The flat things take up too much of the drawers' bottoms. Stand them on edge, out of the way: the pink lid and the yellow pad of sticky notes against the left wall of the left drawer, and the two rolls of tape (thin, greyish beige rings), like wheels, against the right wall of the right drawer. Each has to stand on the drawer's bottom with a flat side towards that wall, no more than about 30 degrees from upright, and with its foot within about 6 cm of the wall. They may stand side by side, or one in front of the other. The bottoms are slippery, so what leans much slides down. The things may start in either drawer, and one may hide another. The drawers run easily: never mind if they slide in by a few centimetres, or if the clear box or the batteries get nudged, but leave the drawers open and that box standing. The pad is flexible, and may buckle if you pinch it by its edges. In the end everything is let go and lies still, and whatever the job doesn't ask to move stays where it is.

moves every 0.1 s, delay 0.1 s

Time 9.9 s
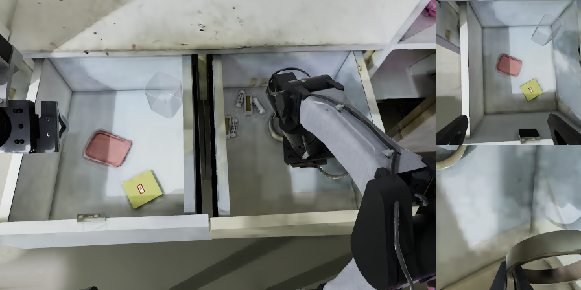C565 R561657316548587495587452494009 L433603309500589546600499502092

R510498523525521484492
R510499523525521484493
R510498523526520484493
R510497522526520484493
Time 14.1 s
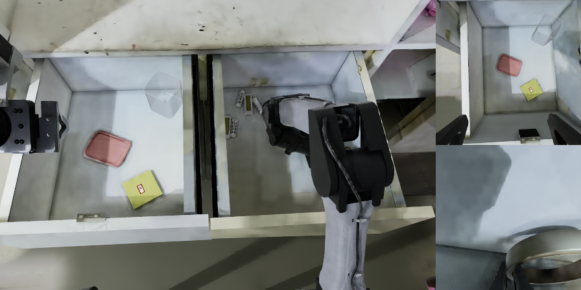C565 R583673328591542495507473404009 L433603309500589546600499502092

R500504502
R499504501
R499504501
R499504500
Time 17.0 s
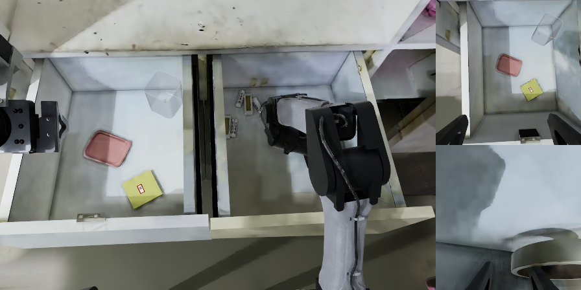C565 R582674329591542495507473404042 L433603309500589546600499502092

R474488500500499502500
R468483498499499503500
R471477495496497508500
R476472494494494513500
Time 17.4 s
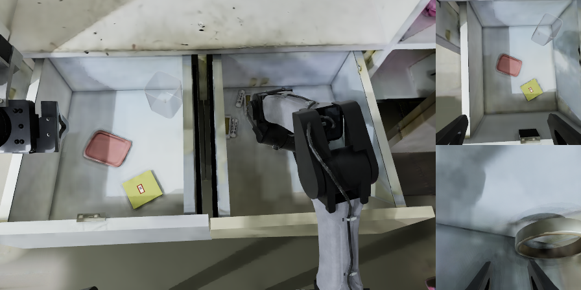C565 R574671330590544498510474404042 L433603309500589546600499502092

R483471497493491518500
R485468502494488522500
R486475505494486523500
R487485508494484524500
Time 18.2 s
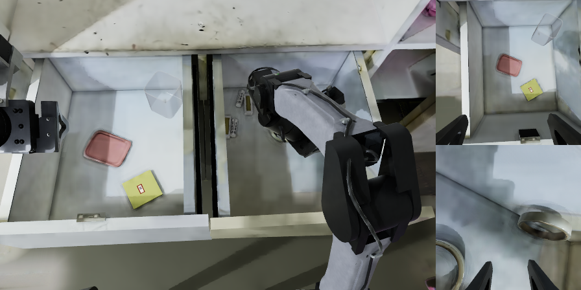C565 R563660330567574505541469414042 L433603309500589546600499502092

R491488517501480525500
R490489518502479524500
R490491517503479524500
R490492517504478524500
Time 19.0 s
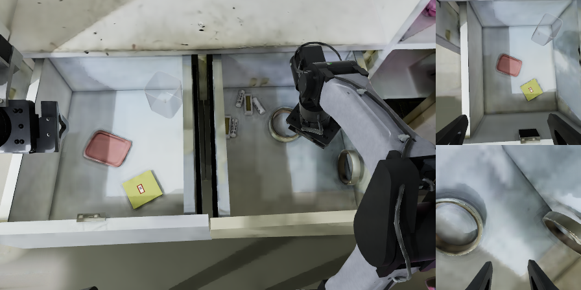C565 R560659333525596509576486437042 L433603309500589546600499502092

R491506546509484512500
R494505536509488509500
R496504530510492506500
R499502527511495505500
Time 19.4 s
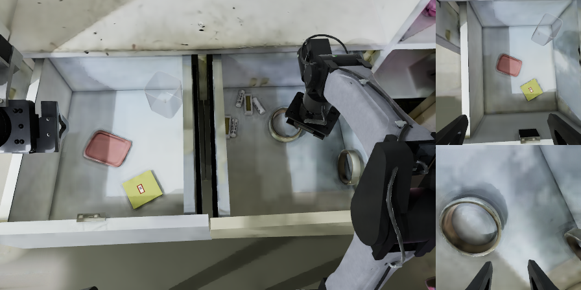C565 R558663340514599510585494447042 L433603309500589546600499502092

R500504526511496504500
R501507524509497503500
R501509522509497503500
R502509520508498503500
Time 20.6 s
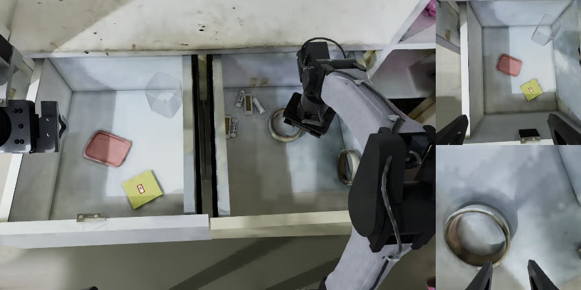C565 R557667343511599513587497451042 L433603309500589546600499502092

R502500514507499502500
R500500512506499502500
R499498511505499501500
R499498507504500501500
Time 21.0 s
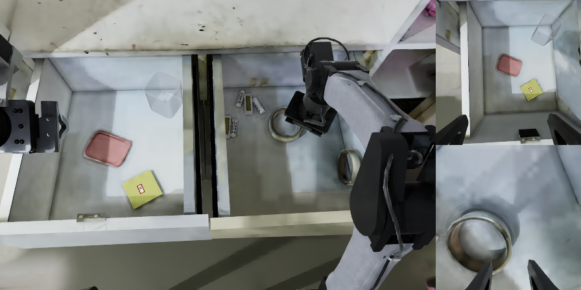C565 R558668346509598517587500451042 L433603309500589546600499502092

R500498504
hold
hold
hold
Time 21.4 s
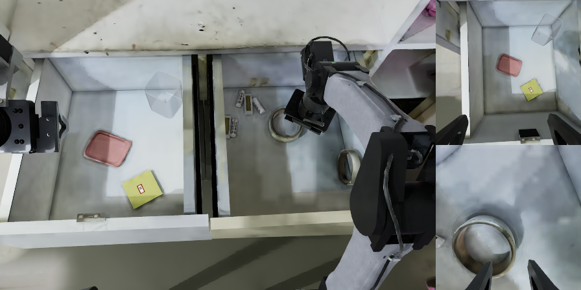C565 R558668347509598519587502451042 L433603309500589546600499502092

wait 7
R501507498
R501514497501500499500
R501517496
R501515500
R500511505
R500510506503500500500
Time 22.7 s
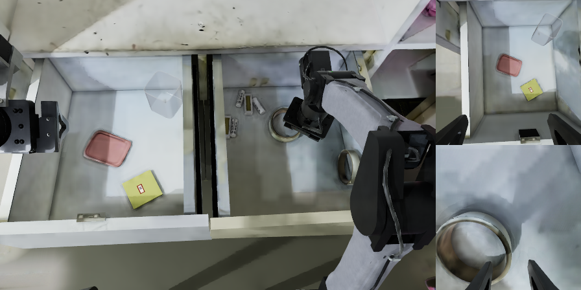C565 R558673345509598518587501451042 L433603309500589546600499502092

R500512504
R500512502
R500514502
R500516501
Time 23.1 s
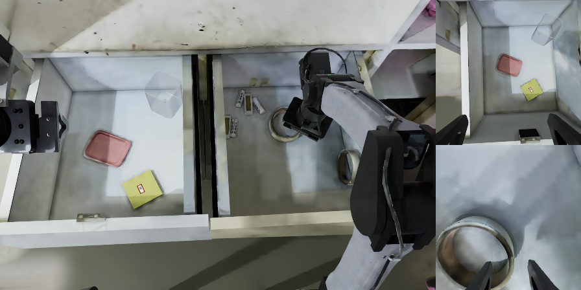C565 R558674346508597521587503451042 L433603309500589546600499502092

R500518500
R500516500
R500514500
R500512500
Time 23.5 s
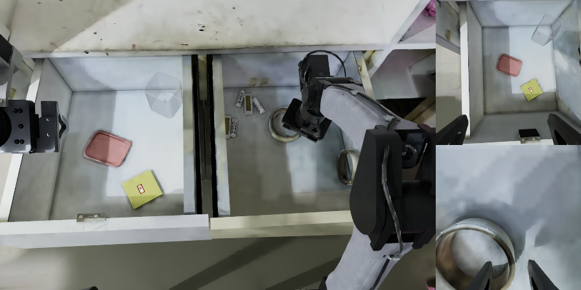C565 R558675346508597521587503451042 L433603309500589546600499502092

R500511500
R500511499
R500510498
R500506498
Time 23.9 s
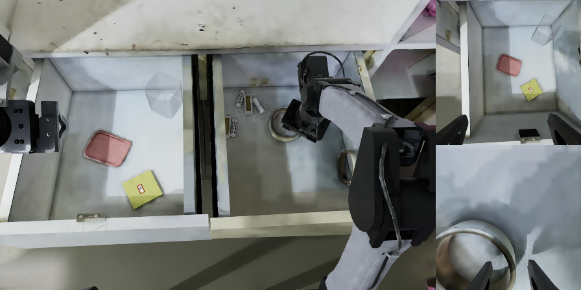C565 R558677346508597521587503451042 L433603309500589546600499502092

R500502500
R500500501500499500460
R500500500500499500460
R500500500500500500481
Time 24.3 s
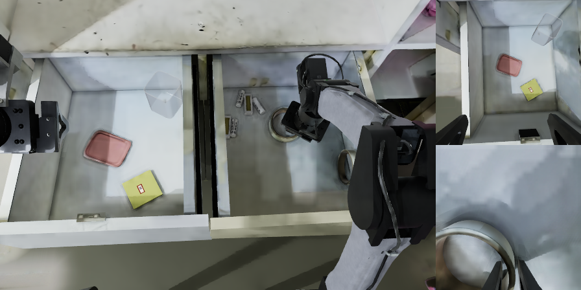C565 R558678346508598520587503451014 L433603309500589546600499502092

R500500500500500500492
R500500500500500499492
R500500500500500499492
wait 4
R500491500
R500483500
R501470497
R502457496500500498492
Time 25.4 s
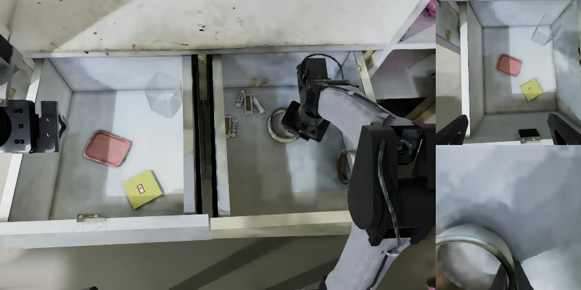C565 R558678346508598520587502451009 L433603309500589546600499502092

R504453485499499493492
R506450474498498488492
R510456469497496481492
R510466466495493477492
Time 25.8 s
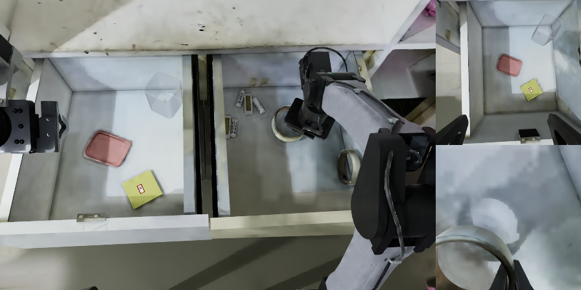C565 R559670343514597519587497451009 L433603309500589546600499502092

R512474471492490475492
R516475478491489474492
R517472487492488473492
R517470492492487473492
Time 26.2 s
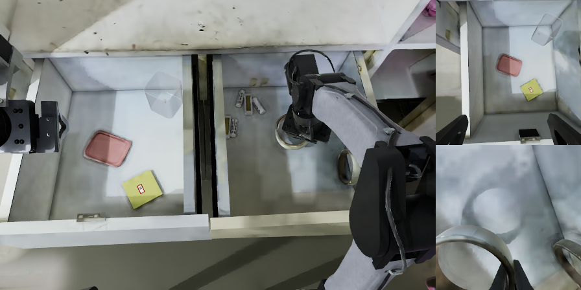C565 R561666337533593515588475460009 L433603309500589546600499502092

R515471496493487472492
R515474497492487472492
R515479497491488471492
R515480498490488470492
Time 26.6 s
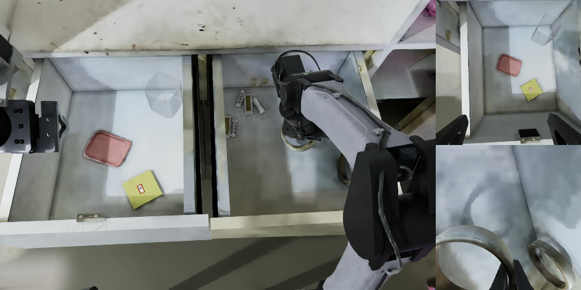C565 R564662337551584515584454473009 L433603309500589546600499502092

R514478500491489470492
R513475502491489470492
R512473503491490469492
R512472503491490469492
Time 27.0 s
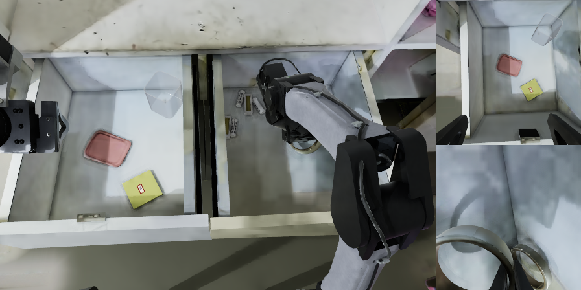C565 R567660337569571515573433486009 L433603309500589546600499502092

R511472503491491468492
R511472503491491468492
R512474506491491468492
R513476506490490468492
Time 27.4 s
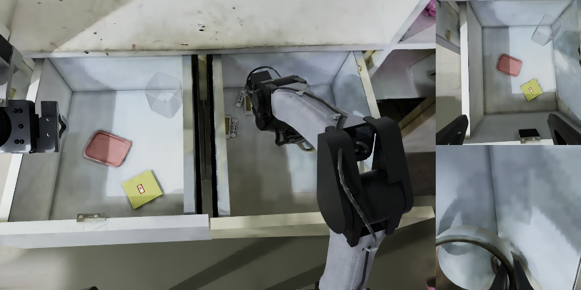C565 R569658339583553517554416497009 L433603309500589546600499502092

R516475512489490468492
R518475517489490468492
R521478522490493472492
R522482525492495476492
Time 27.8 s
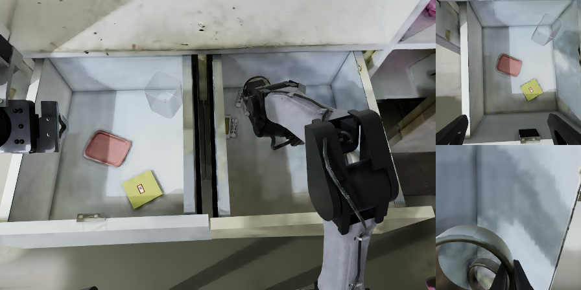C565 R573656342592532520531405510009 L433603309500589546600499502092

R520484520495498482492
R517487517497499486492
R514492513498499489492
R511495509498499491492
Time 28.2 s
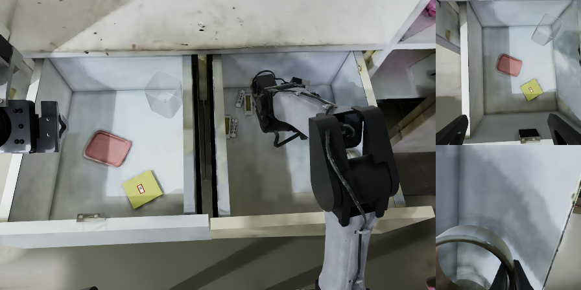C565 R579655347595522521518403516009 L433603309500589546600499502092

R512497505498500492492
R511494505500500493492
R510493504502501493492
R508490503502501494492
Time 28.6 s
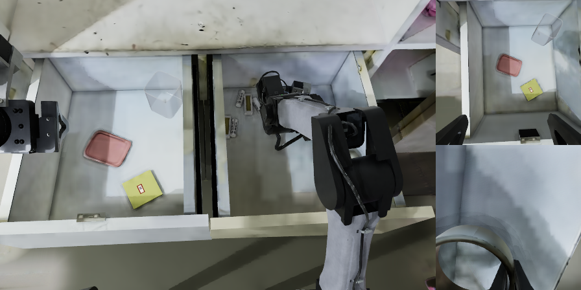C565 R581658348596519522514403521009 L433603309500589546600499502092

R509491502503501496492
R510493500502501497492
R511495499502501498492
R510496500
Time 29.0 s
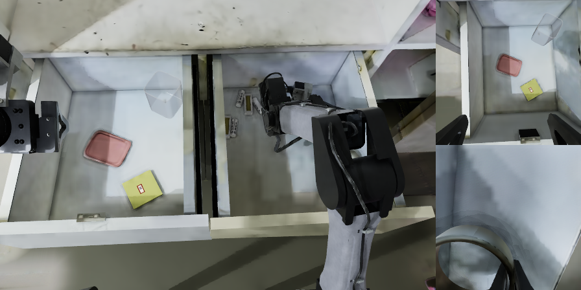C565 R583658349597513522508402520009 L433603309500589546600499502092

R508496500
R505496501
R504496500501500503492
R504496500501500503492
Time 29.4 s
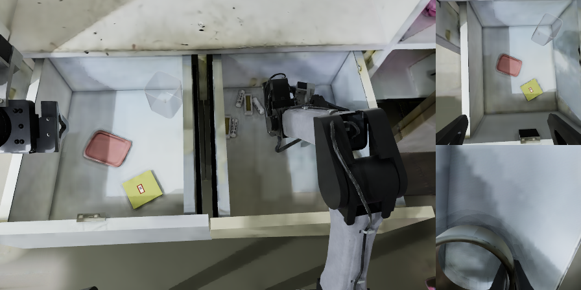C565 R584658349597511521507402520009 L433603309500589546600499502092

R504496500501500503492
R503496500501500503492
R502496500
R500497499
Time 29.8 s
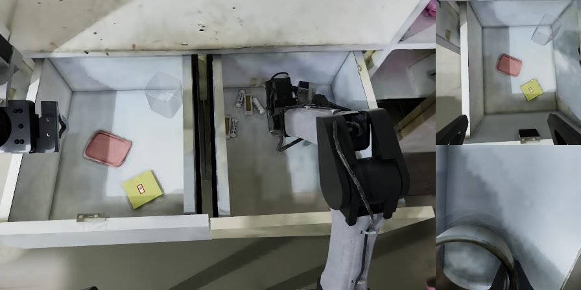C565 R585658349597513521509402520009 L433603309500589546600499502092

R499496500
R498496499
R499497499
R499497500
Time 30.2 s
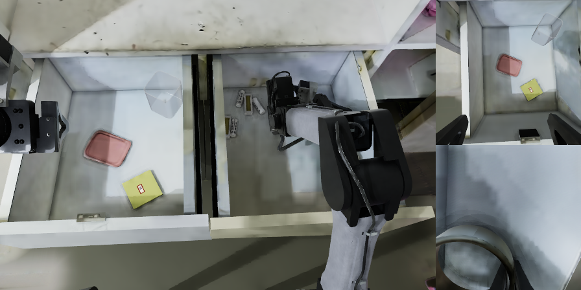C565 R585658349597515522511402519009 L433603309500589546600499502092

R499497500
R499497500
R499497500
R499497500
R500497500
R500499500
R501502500
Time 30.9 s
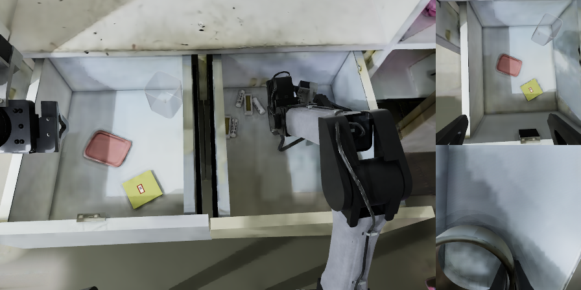C565 R585658349597515521511402519009 L433603309500589546600499502092

R501502500
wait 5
R500502500500500499540
R500502500500500499540
R500501500500500500540
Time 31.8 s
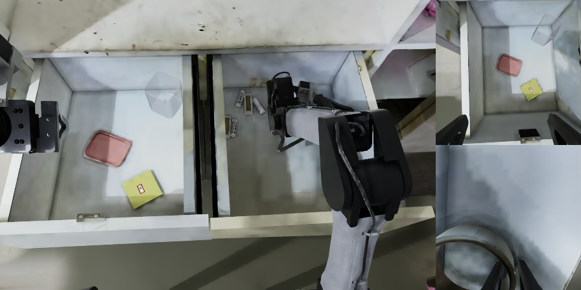C565 R585658349597514522510402520033 L433603309500589546600499502092

R500500500500500500520
R497499500500500500512
R494498499
R494498499
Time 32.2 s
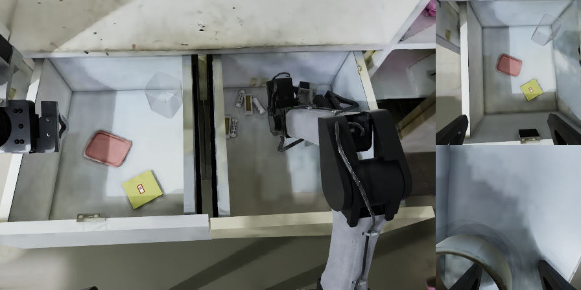C565 R585658349597514522510402519065 L433603309500589546600499502092

R494497500
R494498501
R495499501
R496500501
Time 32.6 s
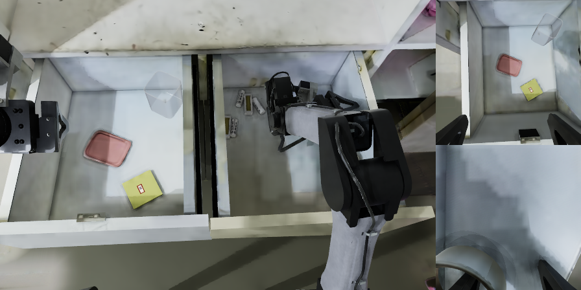C565 R585658348597515521511402518065 L433603309500589546600499502092

R496500502
R496500502
R496500502
R498501501
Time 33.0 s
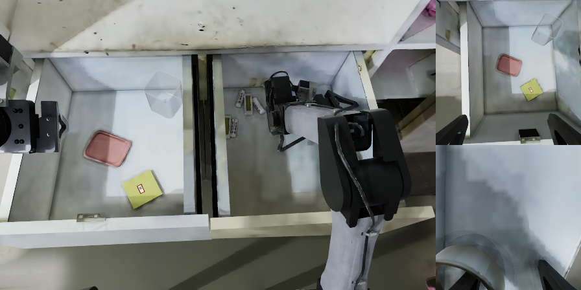C565 R584657349597515521511402518065 L433603309500589546600499502092

R499503500
R500504499
R500504500
R500502500
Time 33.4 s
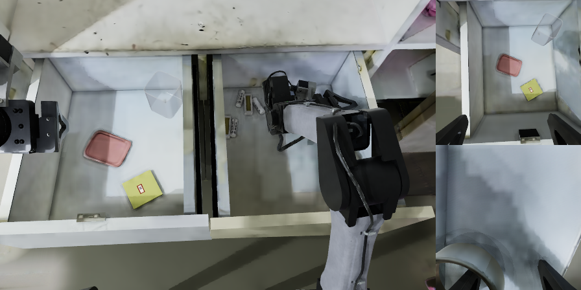C565 R584657349597514521510402519065 L433603309500589546600499502092

hold
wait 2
R497498500 L507510504499507501500
R494497500 L513520508498513501500
R490497499 L520530513498520501500
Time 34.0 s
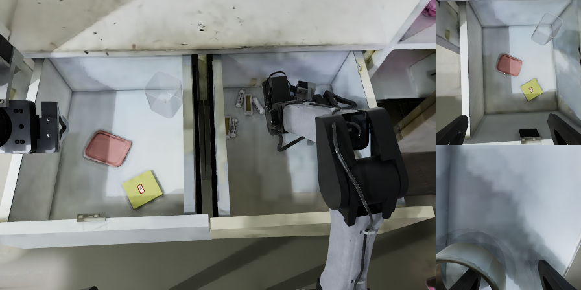C565 R584657349597514521510402519065 L434605309501589545600499500092

R489497496 L525533517499524501500
R488498493 L527532520500526501500
R489498490 L528532522501527501500
R489497489497501499500 L528534522501527501500
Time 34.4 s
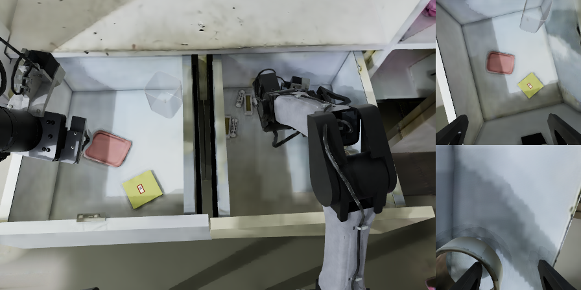C565 R579656350596515522511402516065 L440616311508592539598500480092

R490496488497501499500 L529535521501527501500
R489494486496501500500 L529535520501527500500
R487492484496501500500 L530535520501527500500
R491487477496503506500 L529536517501527500500
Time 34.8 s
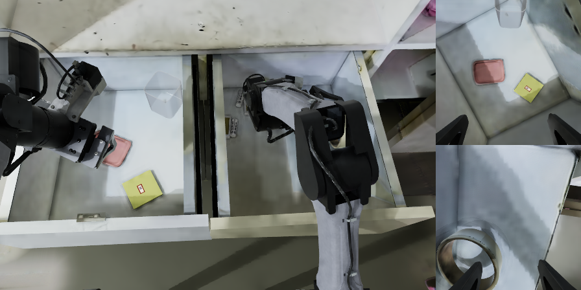C565 R574654350596514523511402515065 L447627316515593534590501456092

R496483470495504512500 L530538514501528500500
R503481465495505517500 L528538514502527500500
R506474463498504520500 L528538514502526499500
R504471464500503522500 L524538505501524499500
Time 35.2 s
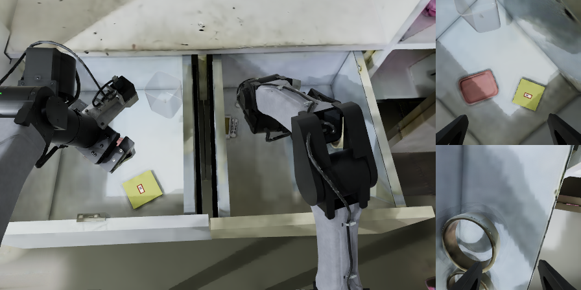C565 R572650344595522521519403516065 L453639319521594528576502435092

R502476467501502523500 L521538495501523499500
R501482469501501525500 L515534481501520499500
R501485468501500525500 L511529472501518498500
R502485468502499526500 L508526469502515498500
